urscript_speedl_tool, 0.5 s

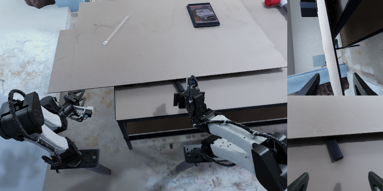R 200 755 414, -3 55 83, 100 -1 4, 94. L -319 782 420, 47 31 83, -15 95 -27, 54. Camera 844, -1 88 47, 100 1 0

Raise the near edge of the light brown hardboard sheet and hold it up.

speedl(in_tool([0.000, 0.000, 0.000, 0.00, 0.00, 0.00]), a=5) # right
rq_move(0) # right
speedl(in_tool([0.002, -0.009, 0.068, -0.01, 0.01, -0.01]), a=5) # left
rq_move(128) # left
